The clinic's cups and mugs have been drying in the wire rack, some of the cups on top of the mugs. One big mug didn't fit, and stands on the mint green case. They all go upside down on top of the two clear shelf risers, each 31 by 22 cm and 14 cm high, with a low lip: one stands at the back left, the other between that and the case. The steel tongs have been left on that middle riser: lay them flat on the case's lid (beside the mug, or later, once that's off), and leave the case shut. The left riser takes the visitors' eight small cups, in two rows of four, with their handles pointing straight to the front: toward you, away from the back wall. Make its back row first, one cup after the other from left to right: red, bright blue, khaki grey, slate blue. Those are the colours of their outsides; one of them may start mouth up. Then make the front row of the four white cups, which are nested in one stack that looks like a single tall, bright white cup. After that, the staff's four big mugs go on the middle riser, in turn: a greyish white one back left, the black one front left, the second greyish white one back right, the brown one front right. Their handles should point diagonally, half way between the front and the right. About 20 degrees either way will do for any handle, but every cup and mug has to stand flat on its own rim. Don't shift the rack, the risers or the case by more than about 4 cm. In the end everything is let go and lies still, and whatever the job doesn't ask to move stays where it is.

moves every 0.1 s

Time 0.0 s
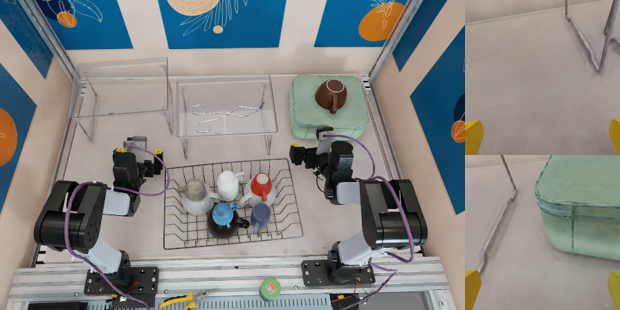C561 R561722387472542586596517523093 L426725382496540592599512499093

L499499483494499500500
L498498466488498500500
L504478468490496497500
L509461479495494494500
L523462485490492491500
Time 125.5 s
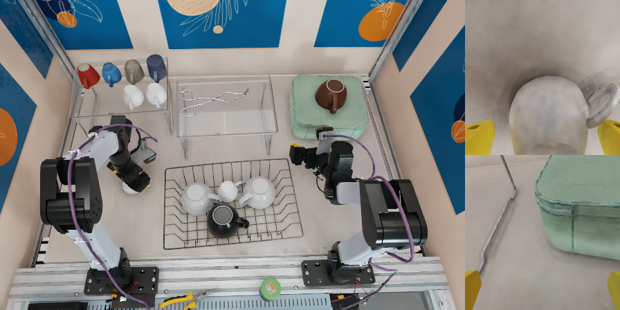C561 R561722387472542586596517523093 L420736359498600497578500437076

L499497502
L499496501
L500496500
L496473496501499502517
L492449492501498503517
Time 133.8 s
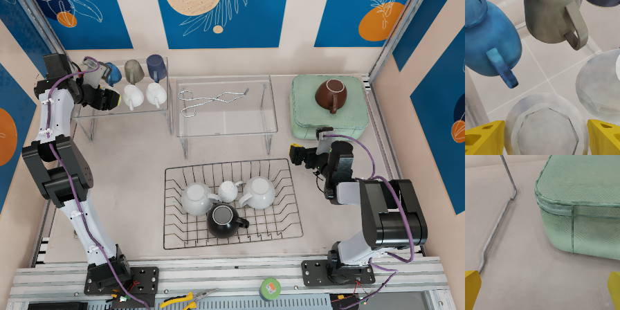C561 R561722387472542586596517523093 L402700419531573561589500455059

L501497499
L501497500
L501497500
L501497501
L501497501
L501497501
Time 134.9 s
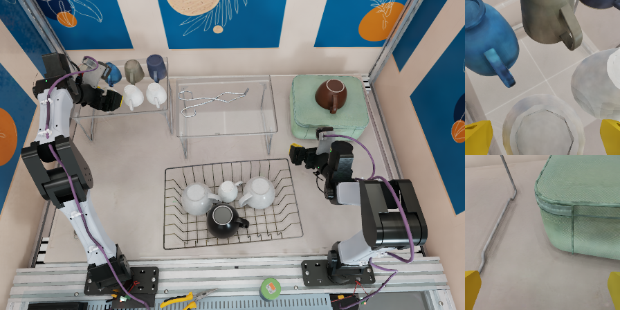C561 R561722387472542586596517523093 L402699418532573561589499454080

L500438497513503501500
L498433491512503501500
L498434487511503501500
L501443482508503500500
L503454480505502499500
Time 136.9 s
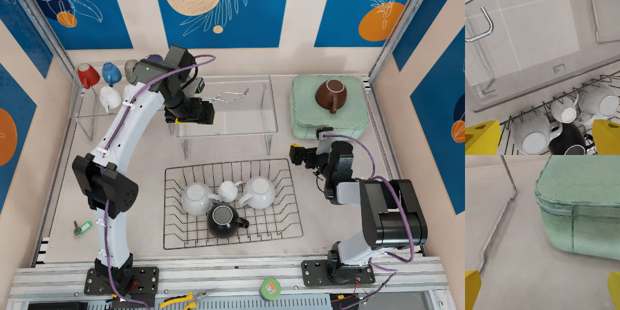C561 R561722387472542586596517523093 L478685378529594517595475480067

L546529446487485514495
L541537447490486516500
L538541450493487517500
L531551463496491516500
L526556475498494513500
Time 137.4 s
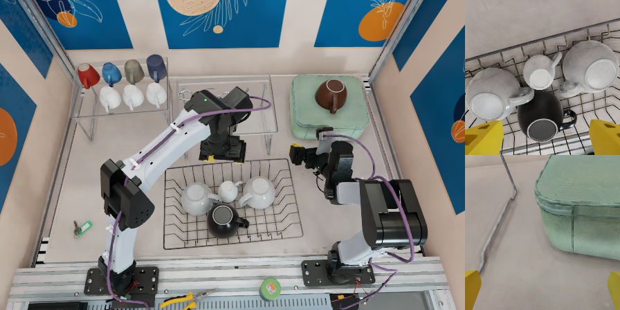C561 R561722387472542586596517523093 L496698354510599504599491487064

L512560487497497511500
L502560494496498509500
L500544502499499506500
L503528505501499503500
L507517509504499500500
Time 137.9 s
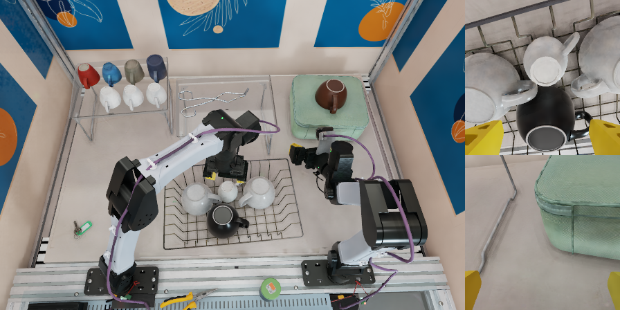C561 R561722387472542586596517523093 L496711349501600497599499487064

L506515508503499501500
L505514507503499501500
L504513506502499502500
L503513505
L501511504
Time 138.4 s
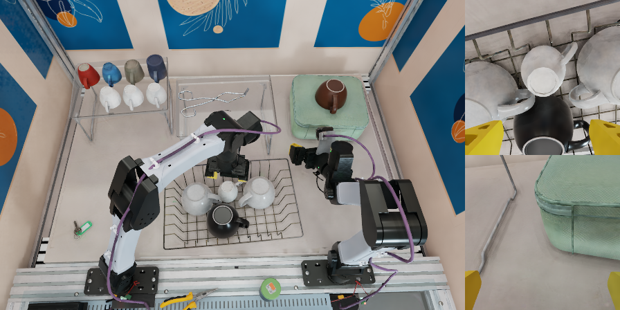C561 R561722387472542586596517523093 L497713351501600499599499488064

L500506502
hold
hold
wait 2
L502505500502500498500
L504511502503500496500
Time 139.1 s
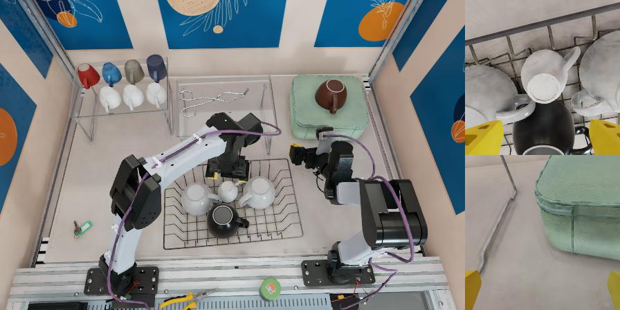C561 R561722387472542586596517523093 L497716351499600499599500489064

L503514501503500496500
L504509502504500495500
L506505504504500495500
L505504503504500495500
L505506503503500496500
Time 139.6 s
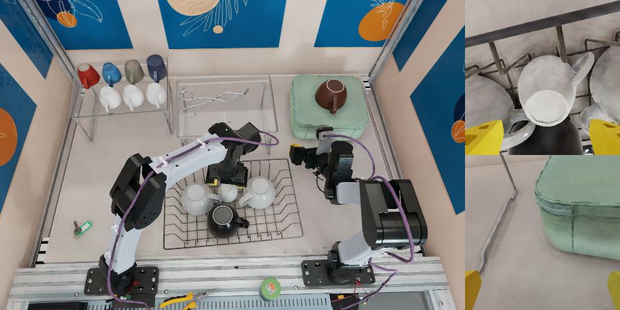C561 R561722387472542586596517523093 L496725351499600499599501489064

L504510502502500497500
L504511502
L504513502501500498500
L502511501
L501509500500500500500
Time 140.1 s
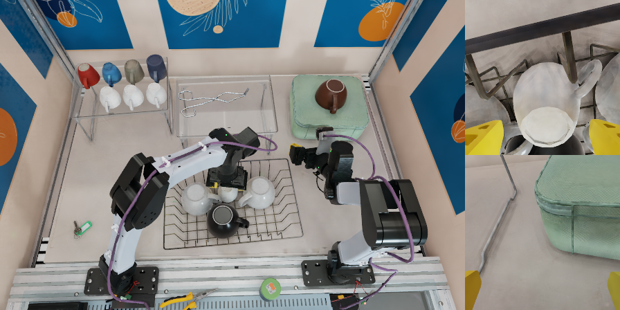C561 R561722387472542586596517523093 L496730351500600500599500489064

L500507499
L500504499
L500503499
L501502499
L500502499
L500502499
L500502499
L500502499
hold
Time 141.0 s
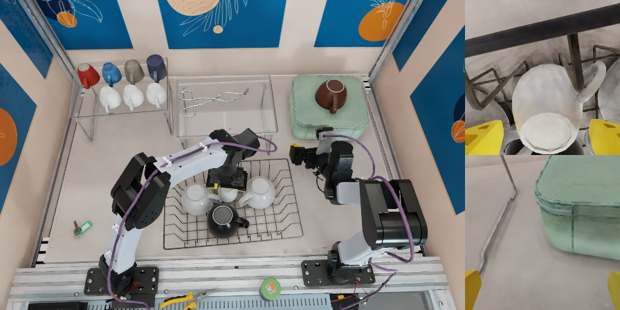C561 R561722387472542586596517523093 L496731351500600500599500489064

hold
hold
hold
L501500500500501500460
L501500500500501500460
L500500500500501500460
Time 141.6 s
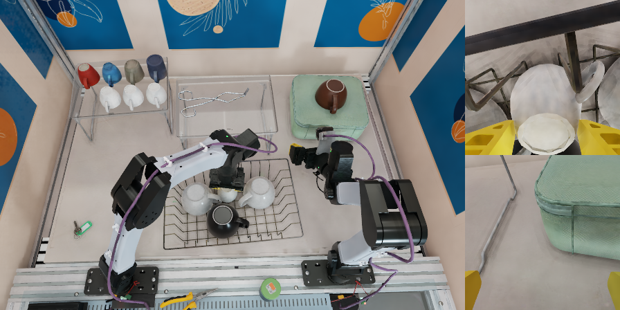C561 R561722387472542586596517523093 L496731350500600500599500489046

L500500500500500500460
L500500500500500500460
L499496499
L498493498499501500490
L497472498500501499490
L495452497501502498490
L486432499503504496490
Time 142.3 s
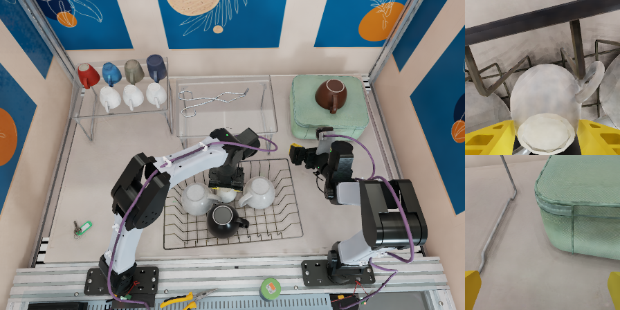C561 R561722387472542586596517523093 L496729350499600499599501489046

L478417503506507494490
L461413499507511493490
L445416496508513494490
L433427495509516495490
L426440493509519497490
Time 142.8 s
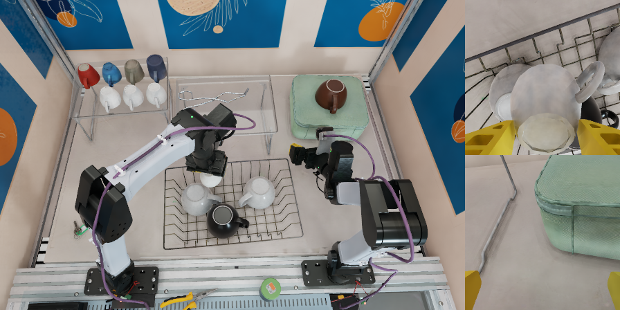C561 R561722387472542586596517523093 L481703352507599508597495477046

L421462495508523501490
L419477499507526503490
L420495505506528505490
L423507511506529505490
L428524514502529505490
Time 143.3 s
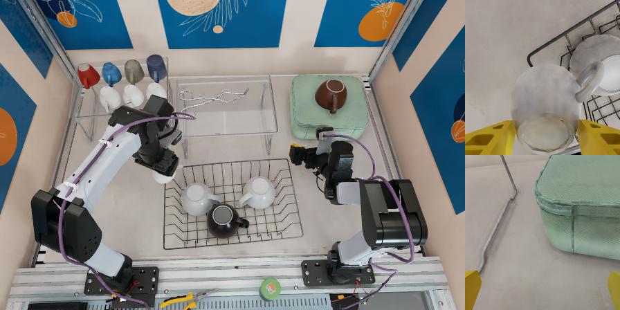C561 R561722387472542586596517523093 L450701353503600508591501459046

L432535518500529504490
L439538522500526501490
L443541525499523500490
L458540524500516499490
L470537521502511498490
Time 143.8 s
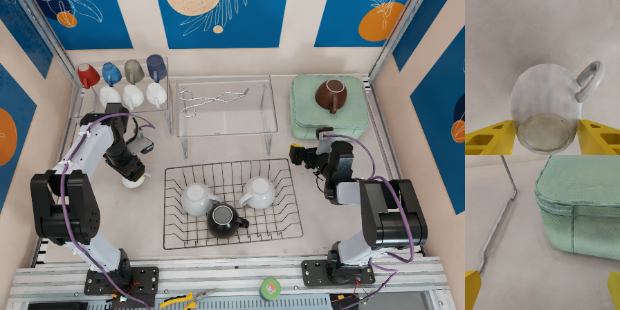C561 R561722387472542586596517523093 L421721358499600498580500441046

L487529514504507498490
L497524511505504498490
L502519506505503498490
L502516504504501498490
L500506503502500499490
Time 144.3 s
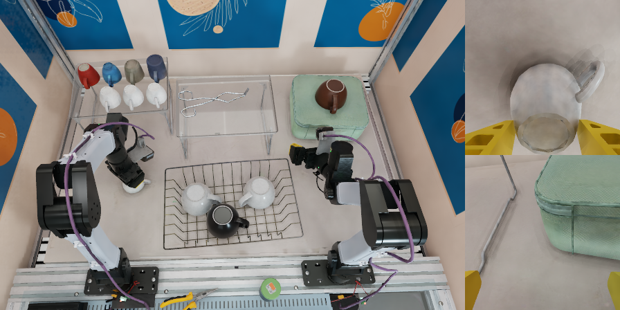C561 R561722387472542586596517523093 L419732358499600498578499437046

L498497503502498500490
L499496502
L499496503
L500496503
L500496503
L500496503
L500496503
L500496503
L500496503
L500496503
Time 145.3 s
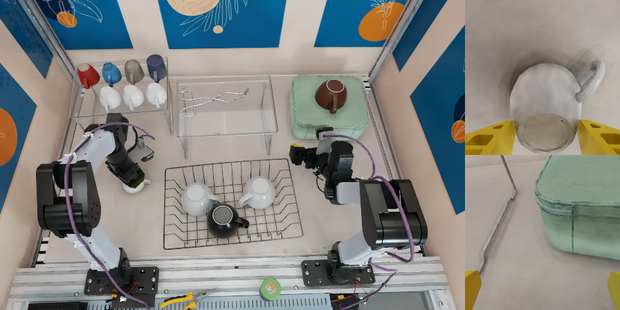C561 R561722387472542586596517523093 L419732358499600498579499438046

L500496503
L499496502
L499496502
L499496502
L499496502
L500496502
L500497502
L500497502
L500497502
L500497502
L500497502
L500497501
L500498501
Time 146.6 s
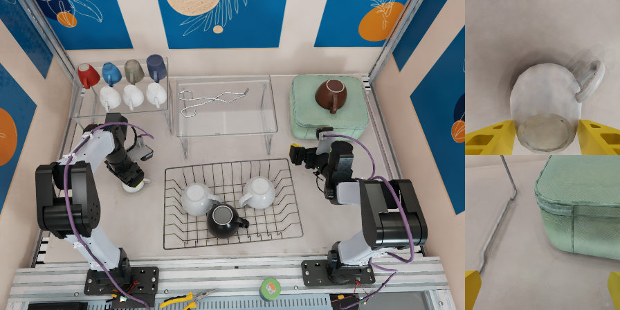C561 R561722387472542586596517523093 L419732359499600499579500439046

hold
hold
hold
hold
L501500500499501500522
L501500500499501500522
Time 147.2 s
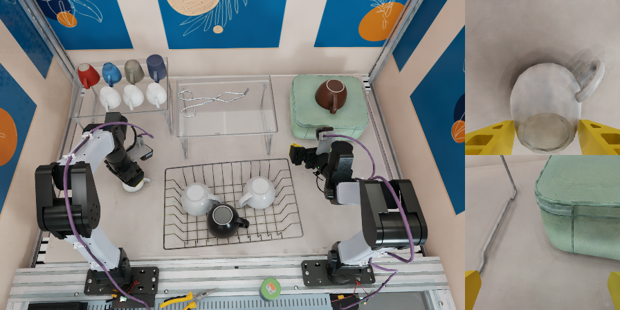C561 R561722387472542586596517523093 L419731359499600500579501439056

L501501499499501500520
L501503496
L501503496
L501503496
L499487492497500501526
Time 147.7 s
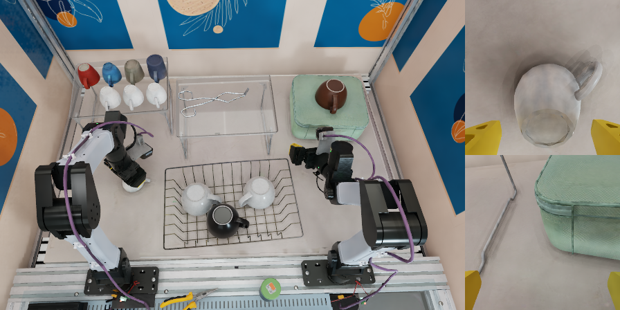C561 R561722387472542586596517523093 L419730360499600501579501439072

L497471489496500501526
L496465493498494504515
L496464499502489506500
L494483498504475512500
L492499496505462516500
